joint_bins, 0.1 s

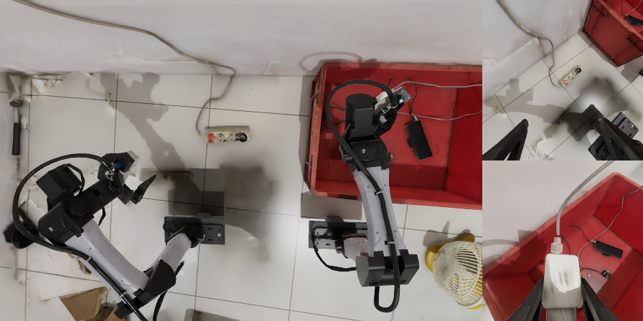R joints 7 99 78 -39 35 44, 429 -303 338, 49 -51 -71, -72 -69 0, 40. L joints 36 86 98 -94 37 75, 269 331 456, 44 -41 -79, -67 -74 1, 87. Camera 349 -30 1201, -8 12 -99, 0 -99 -12

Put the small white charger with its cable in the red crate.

127 132 123 136 127 129 0 128 128 128 128 128 128 244
